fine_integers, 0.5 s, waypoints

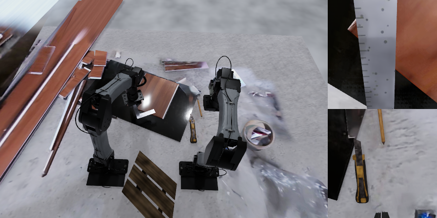R 252 -267 201, 16 0 -99, 1 -100 0, 3. L 316 122 88, -5 1 -100, 39 -92 -2, 23. Camera -168 -41 943, 48 0 -88, 3 -100 2
25236,-26697,20061,-31306,-150,-2567,311,31571,12185,8786,-30614,-6259,694,2262

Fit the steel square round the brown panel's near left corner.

25238,-26697,20054,-31312,-157,-2547,368,37950,19768,8887,-30879,5373,298,0
